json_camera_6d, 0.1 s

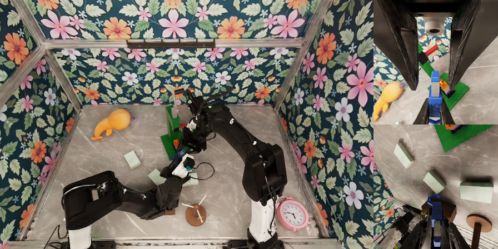R -15 103 822, -53 61 59, 85 43 32, 34. L -34 134 837, 12 -73 68, 84 43 32, 13. Camera 885, -1 -64 -77
{"right": {"position": [-0.015, 0.103, 0.822], "rotation": [0.055, -0.667, 0.743, 0.845, 0.428, 0.321], "gripper": 0.034}, "left": {"position": [-0.034, 0.134, 0.837], "rotation": [0.523, -0.537, -0.662, 0.845, 0.431, 0.317], "gripper": 0.013}}

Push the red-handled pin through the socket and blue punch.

{"right": {"position": [0.002, 0.076, 0.804], "rotation": [0.053, -0.684, 0.728, 0.828, 0.437, 0.351], "gripper": 0.035}, "left": {"position": [-0.037, 0.125, 0.845], "rotation": [0.490, -0.566, -0.663, 0.868, 0.384, 0.314], "gripper": 0.000}}
